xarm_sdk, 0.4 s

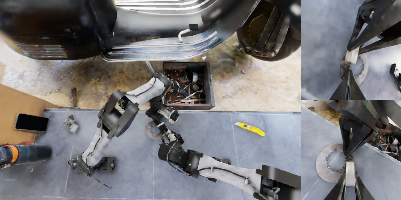R 153 -67 22, 66 30 -69, 52 -84 13, 18. L 201 -30 16, -67 -11 -74, -66 54 52, 0. Camera 87 1 775, 30 1 -95, 2 -100 -1
right.set_servo_cartesian([153.4, -66.7, 21.9, 169.4, -45.3, 39.5])
right.set_gripper_position(169)
left.set_servo_cartesian([200.6, -29.6, 16.2, 145.1, -25.8, -112.5])
left.set_gripper_position(0)

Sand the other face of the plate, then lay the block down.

right.set_servo_cartesian([142.1, -70.2, 35.3, 178.4, -49.2, 34.0])
right.set_gripper_position(51)
